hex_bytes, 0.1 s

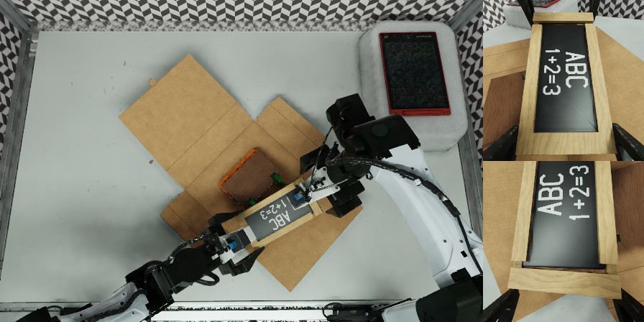R 165 731 123, -27 95 -18, -51 2 86, 91. L 22 770 40, 78 38 49, 50 8 -86, 84. Camera 851, 1 97 25, 100 -1 0

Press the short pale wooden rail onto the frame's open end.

8008008007F88037FA0007FE7F87FD8008008003FE
